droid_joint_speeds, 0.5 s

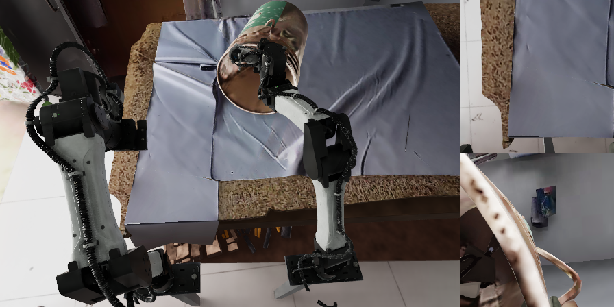R joints 14 125 101 24 15 -82, 648 -113 291, 100 -2 -1, 1 -14 99, 12. L joints 14 77 98 -84 7 12, 274 276 312, 47 -1 -88, 0 -100 1, 94. Camera -117 46 853, 53 -4 -85, -7 -100 0

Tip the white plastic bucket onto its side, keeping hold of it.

[0.00, 0.00, 0.02, -0.02, 0.00, 0.01, 0.60, 0.00, 0.00, 0.00, 0.00, 0.00, 0.00, 0.00]
